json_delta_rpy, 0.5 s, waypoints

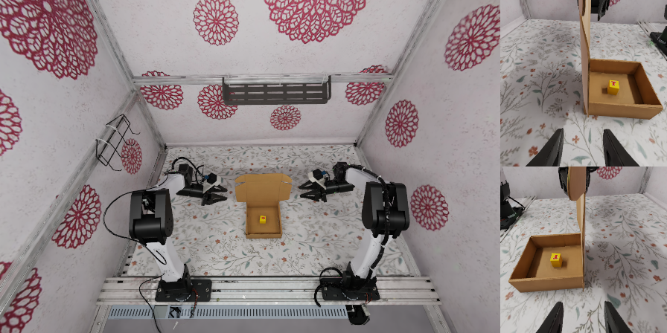R 344 -167 137, 3 95 -32, 100 -5 -5, 39. L 341 166 129, 6 -92 -38, -100 -7 1, 40. Camera -126 41 891, 63 1 -78, -1 -100 -2

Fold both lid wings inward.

{"right": {"position": {"x": 1.9, "y": 60.3, "z": -23.3}, "rotation": {"roll": 0.2, "pitch": 0.9, "yaw": -2.0}, "grip": 0.44}, "left": {"position": {"x": -0.3, "y": -59.3, "z": -10.2}, "rotation": {"roll": -3.1, "pitch": 2.2, "yaw": 8.1}}}
